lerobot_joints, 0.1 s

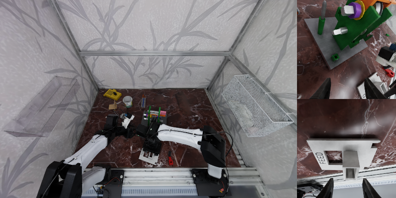R joints 65 114 84 -62 -15 83, 118 42 68, -24 9 -97, -32 -95 -1, 47. L joints -9 69 29 -10 43 5, 255 145 110, 34 -75 -57, -62 -64 46, 54. Camera -51 61 800, 64 -1 -77, -1 -100 0
{"right_j1.pos": 64.6, "right_j2.pos": 113.7, "right_j3.pos": 84.5, "right_j4.pos": -62.4, "right_j5.pos": -15.2, "right_j6.pos": 82.6, "right_grip.pos": 50, "left_j1.pos": -9.1, "left_j2.pos": 69.4, "left_j3.pos": 29.0, "left_j4.pos": -10.0, "left_j5.pos": 42.8, "left_j6.pos": 5.2, "left_grip.pos": 58}

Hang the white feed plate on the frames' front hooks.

{"right_j1.pos": 64.8, "right_j2.pos": 114.3, "right_j3.pos": 82.0, "right_j4.pos": -59.7, "right_j5.pos": -15.0, "right_j6.pos": 82.8, "right_grip.pos": 41, "left_j1.pos": -9.1, "left_j2.pos": 69.4, "left_j3.pos": 29.0, "left_j4.pos": -10.0, "left_j5.pos": 42.8, "left_j6.pos": 5.2, "left_grip.pos": 58}
